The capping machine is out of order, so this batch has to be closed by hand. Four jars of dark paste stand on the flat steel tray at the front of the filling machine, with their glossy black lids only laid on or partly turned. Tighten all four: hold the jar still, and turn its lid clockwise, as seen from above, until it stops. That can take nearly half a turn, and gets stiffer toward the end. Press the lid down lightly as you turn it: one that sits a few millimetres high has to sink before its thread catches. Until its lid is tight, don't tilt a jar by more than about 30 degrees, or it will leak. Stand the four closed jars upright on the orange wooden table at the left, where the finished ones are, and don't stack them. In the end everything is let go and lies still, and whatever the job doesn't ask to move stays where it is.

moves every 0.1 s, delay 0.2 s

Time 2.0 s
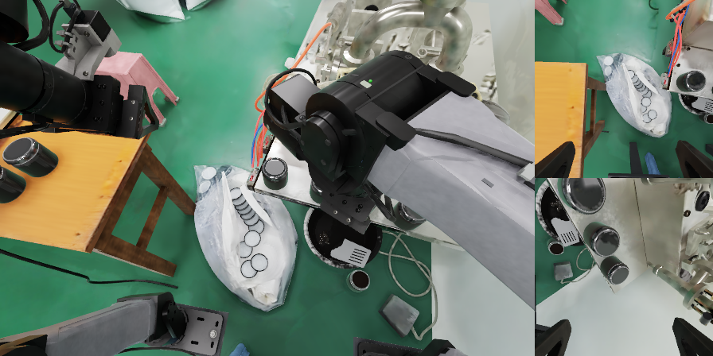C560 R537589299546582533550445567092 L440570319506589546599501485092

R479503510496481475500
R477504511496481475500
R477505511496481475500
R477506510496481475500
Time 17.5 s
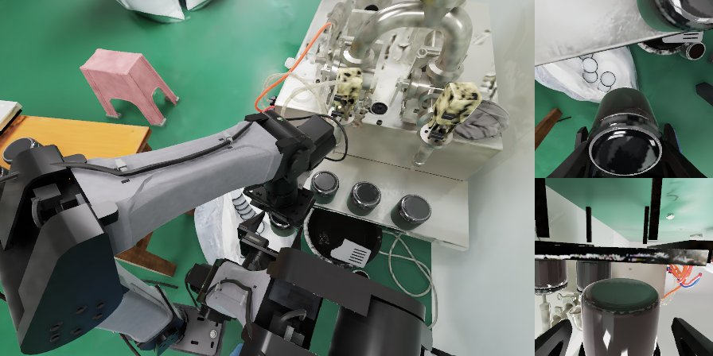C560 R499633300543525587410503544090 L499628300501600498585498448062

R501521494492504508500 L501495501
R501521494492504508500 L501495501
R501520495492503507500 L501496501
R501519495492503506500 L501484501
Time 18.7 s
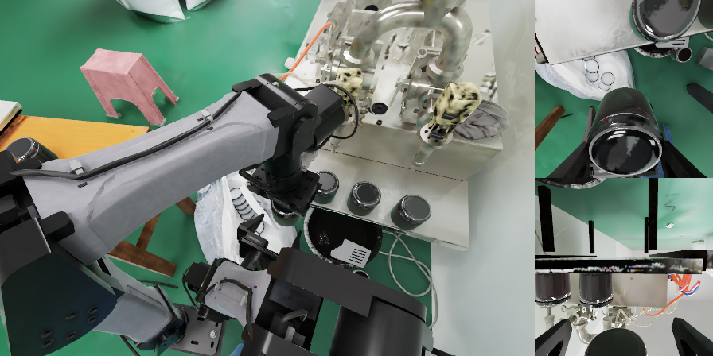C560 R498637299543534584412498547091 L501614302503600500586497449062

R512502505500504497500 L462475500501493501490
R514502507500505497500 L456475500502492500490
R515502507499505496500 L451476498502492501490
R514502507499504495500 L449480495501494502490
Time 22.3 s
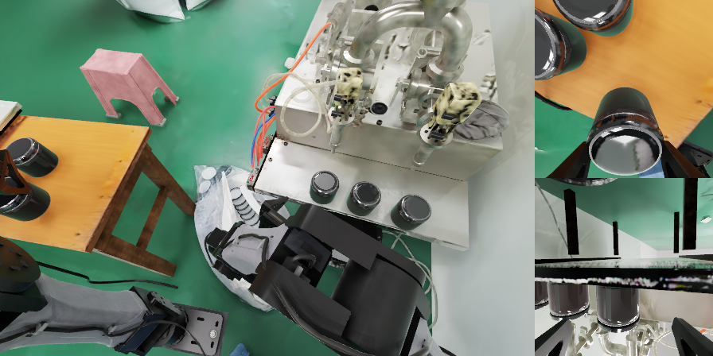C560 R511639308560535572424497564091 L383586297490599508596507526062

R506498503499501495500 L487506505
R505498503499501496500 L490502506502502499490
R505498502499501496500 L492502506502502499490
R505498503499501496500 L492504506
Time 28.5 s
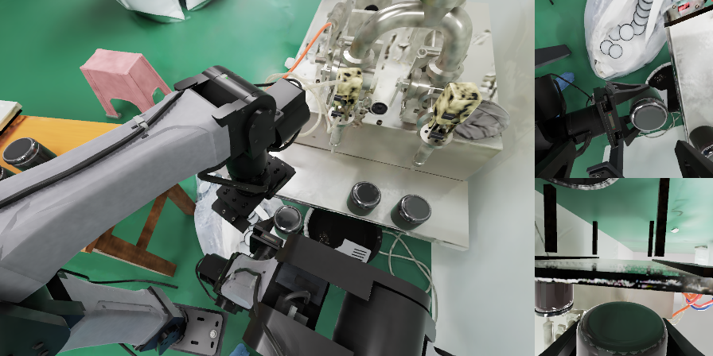C560 R503641301546534582412504547063 L490609297500600498563502578091

R490487497503500503490 L512514498501492502500
R490488496502499502490 L511516498500493502500
R490488496 L509517496500495502500
R491490496 L505515495500496503500
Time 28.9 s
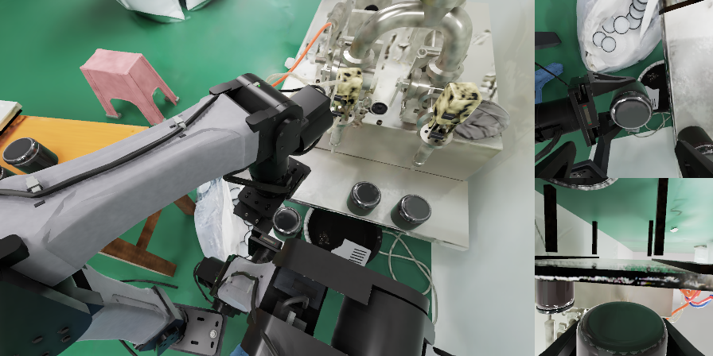C560 R502640300545534582412503547063 L496612298501600499557500582091

R492490496 L501516494499497503500
R491490497 L497517493498498504500
R491491497 L494520492498499505500
R492492496 L494521492498499506500
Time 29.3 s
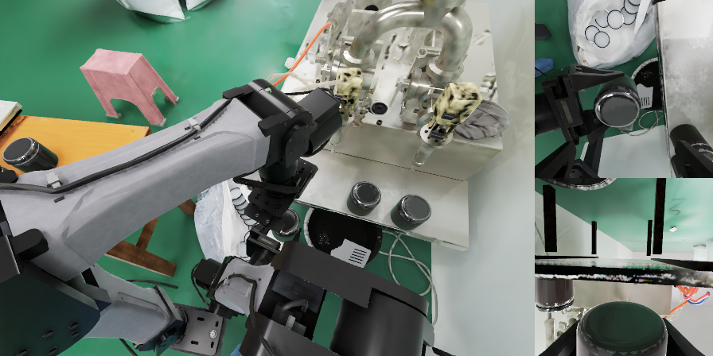C560 R501640300545534583412502547063 L500614299504600501554497584091

R492493496 L494520492498499506500
R493493496 L494517492498499505500
R493494497 L493514491498499505500
R494494497 L493512491498499505500
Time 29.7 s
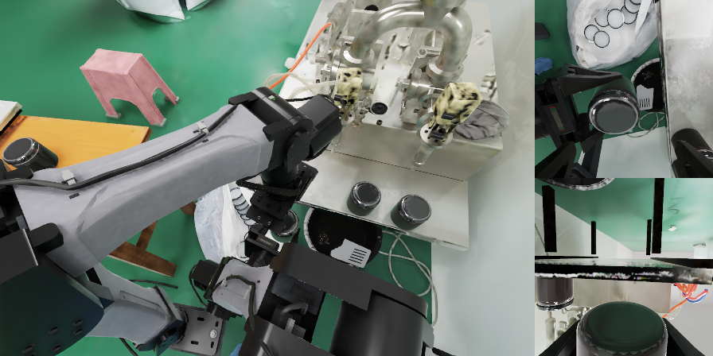C560 R500639299544534583412501547063 L500617300503600501554497584091

R494494497 L493511491498499505500
R494494497 L492511490498499505500
R495496498 L492511490498500506500
R498498499 L493508492498500505500
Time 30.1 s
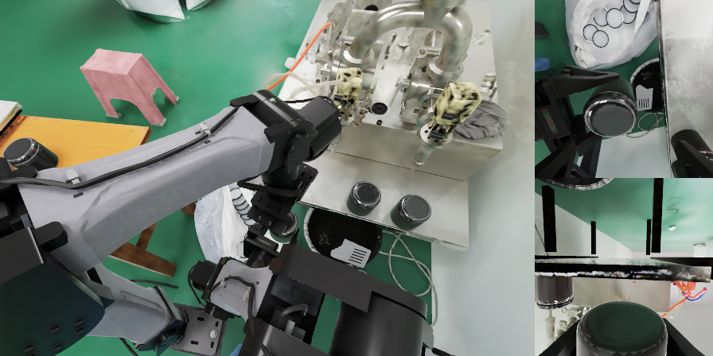C560 R499638299544534583412501547063 L500618300504600501554497584091

L495504496500500504500
L495502498500499503500
L495502499
L496501500
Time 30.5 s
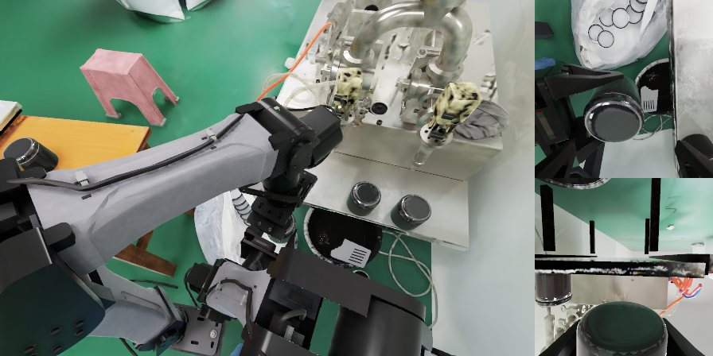C560 R499638298544534583411501546063 L500620297501600499554500584091

L496500500
L497500500
L497500499
L498500499
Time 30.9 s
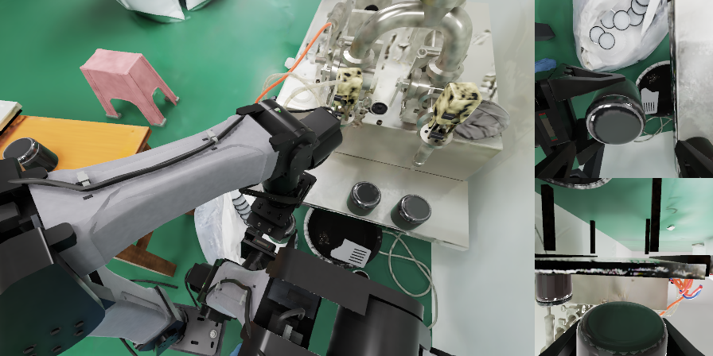C560 R499638298544534583411501546063 L499620297500600500553500585091

L498500499
L498500499
L498500499
L498500499
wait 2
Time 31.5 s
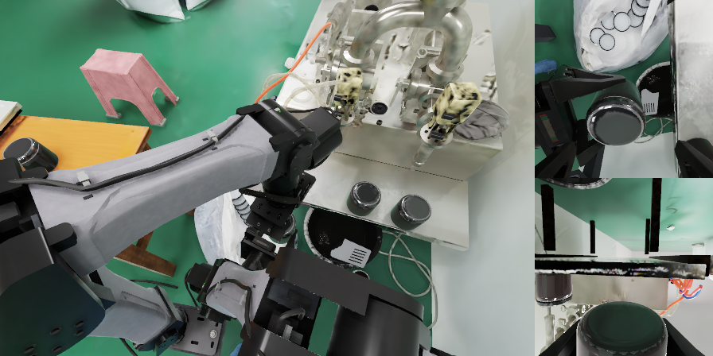C560 R499638298544534583411501546063 L499620297500600500553501585091

hold
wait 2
L499507498
L499512496
L500515496
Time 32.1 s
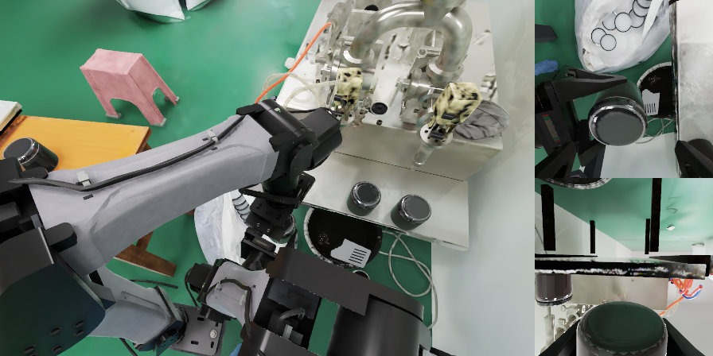C560 R499638298544534583411501546063 L498620297499600499553501585091

L505512500502501497500
L510508503504501495500
R500497500 L510509502504500495500
R499495501 L509509502504500495500
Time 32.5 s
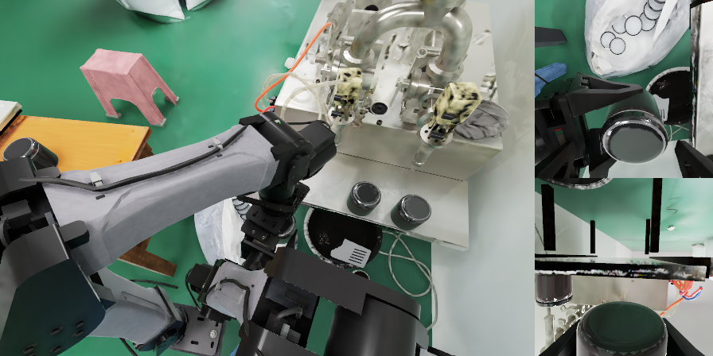C560 R499639298544534583411502546063 L495625294495600496553506585091

R499492501 L508509501503500496500
R499490502504500500490 L508508501503500496500
R500489503504500500490 L508507502503500496500
R500489503504500500490 L508507502503500496500
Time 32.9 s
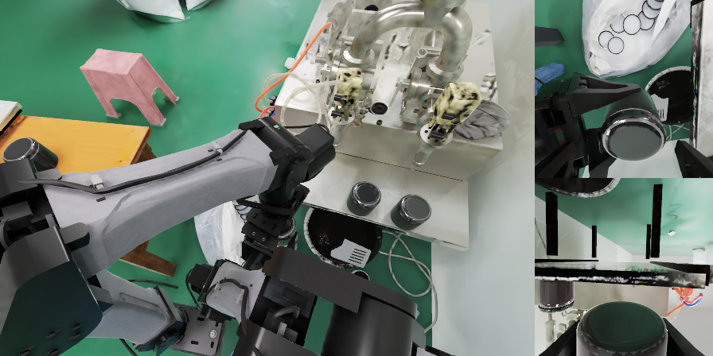C560 R499641298544537582412502547063 L495626294496600497553505584091

R500490503504499499490 L508507502502500497500
R500490502504499499490 L508507502502500497500
R500490502504499499490 L508507502502500497500
R500490503504499499490 L508507502502500497460
R500490502503499499490 L508507502502500497460
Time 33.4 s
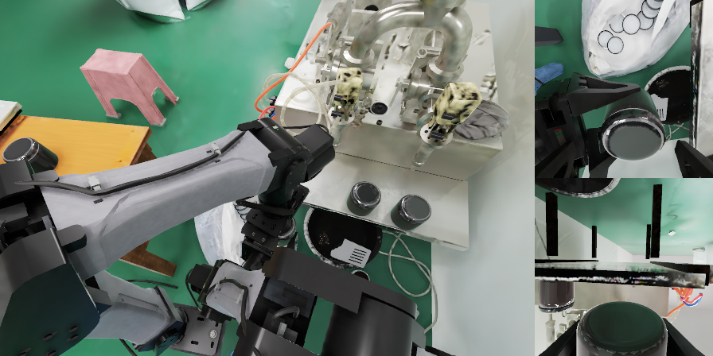C560 R499641298544537582412502547063 L495626294497600497553504584091

R500493501 L509507502503500497473
R499496500 L506506499501500498492
R499496501 L506506499501500498494
R499495501 L507505501501499497500
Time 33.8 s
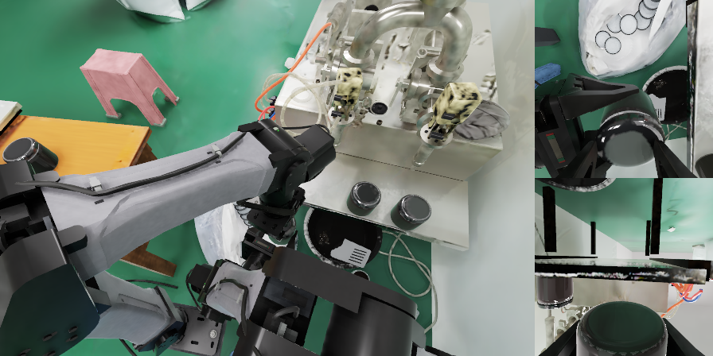C560 R499640298544535583412502547063 L496626295497600499554503584050

R499495501 L507505501501499497500
R499495501 L507505501501500497500
R499495501 L507507501501502497500
R500495501 L507508501501505497500
R500496501 L507509501500513497500
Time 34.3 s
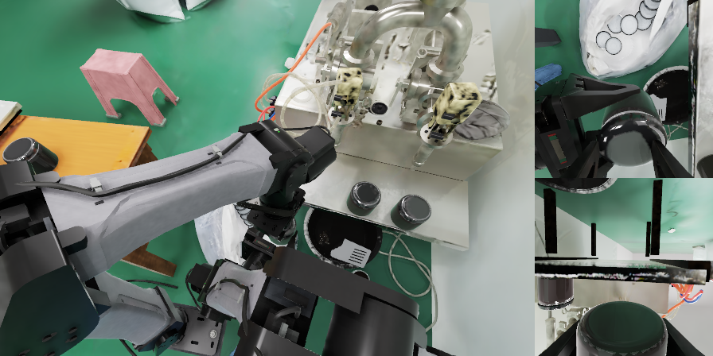C560 R499640298544535582412502547063 L496626295497600499554503584048

R500496501 L507510501500521497500
R500496502503500499490 L507510501500532497500
R500496502503500498490 L507510501500541497500
R500496502503499498490 L507510501500548497500
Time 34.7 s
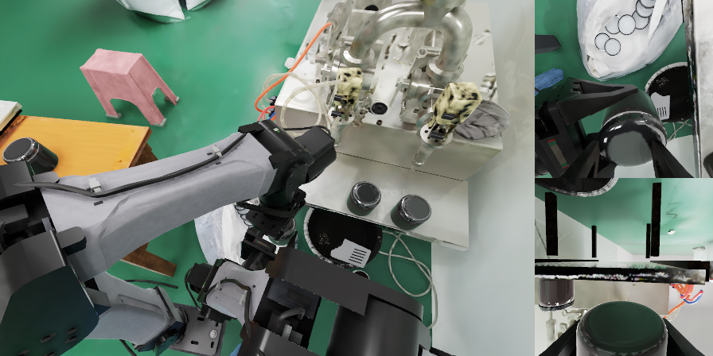C560 R499639298544537582412501547063 L496626295496600499562503578048

R500496502503499498490 L507510500499551497500
R500496502504499498490 L507509500499553497500
R499495503504499498490 L507509499499554497500
R499495503504499498490 L507509498498555497500
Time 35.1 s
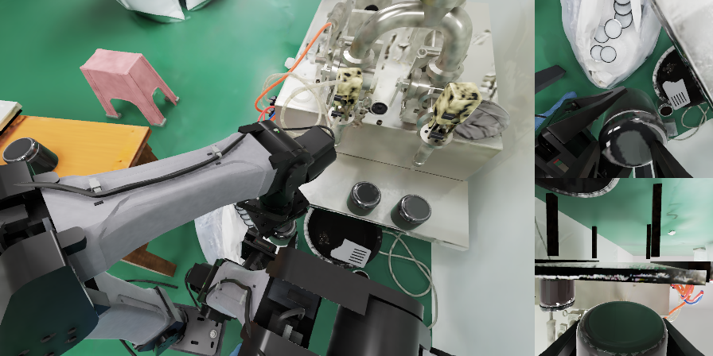C560 R499640298544538581412501547063 L496626295496600500588503548047

R499495503504499498490 L507509497498555497500
R499495503503499498490 L506509496497556498500
R499495503503499497490 L505509495497555498500
R499495503503499497490 L504509493496555499500
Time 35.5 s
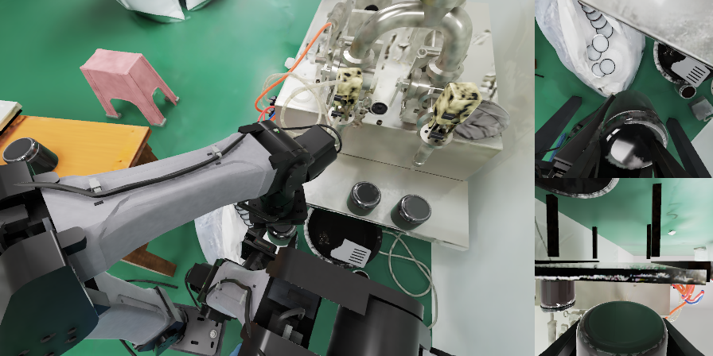C560 R499640298544538581412500548063 L496626297497600503600503501046

R499495503504499497490 L503509491495555500500
R499495503504499498490 L501509489494555501500
R499495503504499498490 L500510488494555501500
R500495503503499497490 L498510487494555502500
